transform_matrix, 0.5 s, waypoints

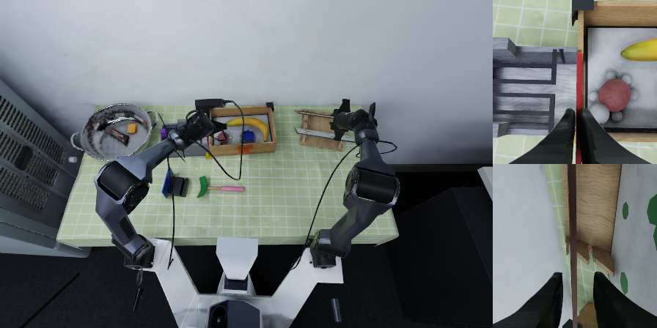R 445 -372 168, 64 5 -77, -76 14 -63, 21. L 401 96 170, 53 6 -84, 9 -100 -1, 3. Camera -142 -29 938, 46 -2 -89, 0 -100 2
right matrix: -0.077 -0.765 0.639 0.445 -0.989 0.137 0.045 -0.372 -0.123 -0.629 -0.767 0.168; gripper: 0.021
left matrix: 0.841 0.087 0.535 0.401 0.068 -0.996 0.055 0.096 0.538 -0.010 -0.843 0.170; gripper: 0.003

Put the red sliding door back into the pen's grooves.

right matrix: -0.067 -0.764 0.642 0.445 -0.990 0.130 0.051 -0.372 -0.122 -0.632 -0.765 0.169; gripper: 0.020
left matrix: 0.827 0.084 0.555 0.429 0.068 -0.996 0.050 0.096 0.557 -0.004 -0.830 0.160; gripper: 0.000
